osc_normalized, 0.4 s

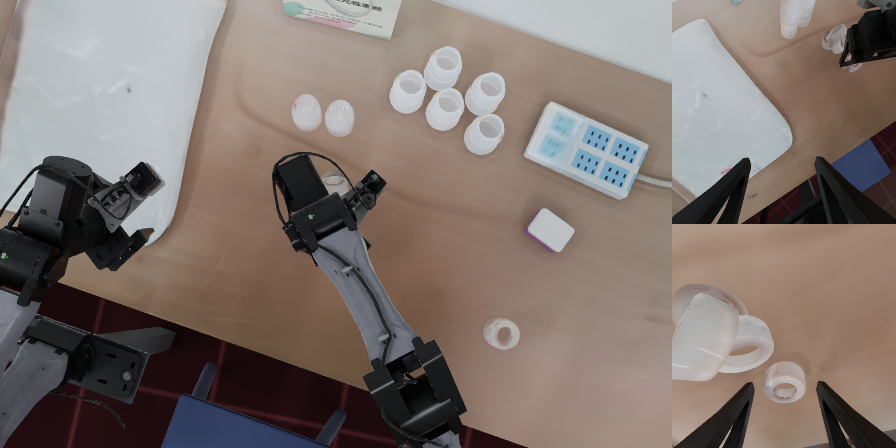R 295 5 25, 1 -3 -100, -38 -92 2, 67. L 230 266 168, 39 -26 -89, -53 -85 1, 69. Camera 208 -39 1412, 8 3 -100, 33 -94 0

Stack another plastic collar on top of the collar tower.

[-0.005, 0.000, -0.002, 0.000, 0.000, 0.000, -0.49, 0.000, 0.000, 0.000, 0.000, 0.000, 0.000, -0.52]
